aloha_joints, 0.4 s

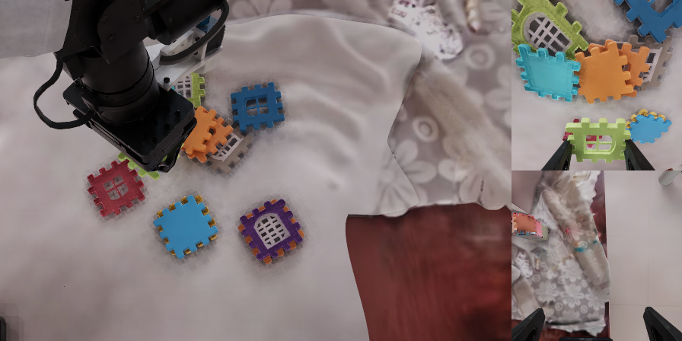R joints -12 76 98 -85 -7 -11, 270 -438 310, 45 2 -89, 1 -100 -2, 95. L joints -54 106 72 -62 3 -9, 172 145 56, -9 5 -99, -71 -70 3, 50. Camera -118 13 711, 36 4 -93, -11 -99 -9
[-0.946, 1.842, 1.258, -1.075, 0.051, -0.158, 0.53, -0.213, 1.333, 1.705, -1.485, -0.121, -0.200, 1.00]

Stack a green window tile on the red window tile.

[-0.943, 1.696, 1.088, -0.982, 0.009, 0.089, 0.42, -0.213, 1.333, 1.705, -1.485, -0.121, -0.200, 1.00]
